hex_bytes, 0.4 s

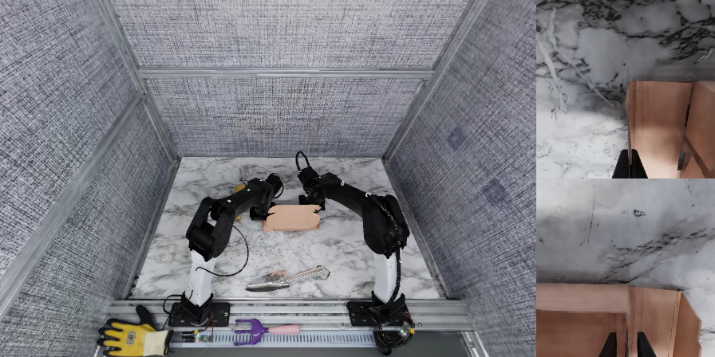R 168 835 506, -8 98 16, 100 8 6, 16. L -24 846 475, -1 99 12, 100 1 4, 2. Camera 881, 0 77 64, 100 0 0

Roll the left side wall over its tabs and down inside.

7F98BA701B2479287493F800800800800800800FFF
